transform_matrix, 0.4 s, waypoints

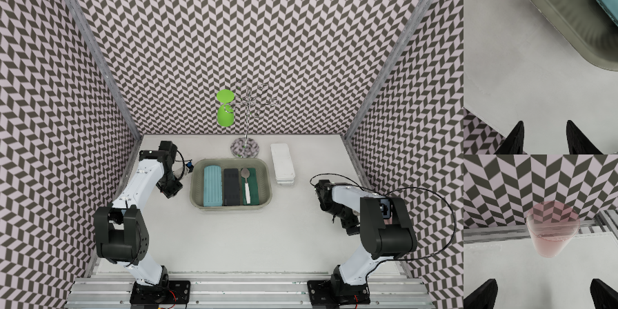R 229 -445 78, -11 -87 -49, -99 11 3, 92. L 327 303 128, 12 9 -99, -69 -71 -15, 42. Camera -117 57 897, 63 0 -77, 0 -100 0
right matrix: -0.030 -0.993 -0.113 0.229 -0.486 0.113 -0.867 -0.445 0.873 0.029 -0.486 0.078; gripper: 0.092
left matrix: 0.713 -0.690 0.125 0.327 -0.700 -0.708 0.090 0.303 0.026 -0.152 -0.988 0.128; gripper: 0.042

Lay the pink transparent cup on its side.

right matrix: -0.060 -0.987 -0.149 0.222 -0.446 0.160 -0.881 -0.461 0.893 0.014 -0.450 0.080; gripper: 0.093
left gripper: 0.041
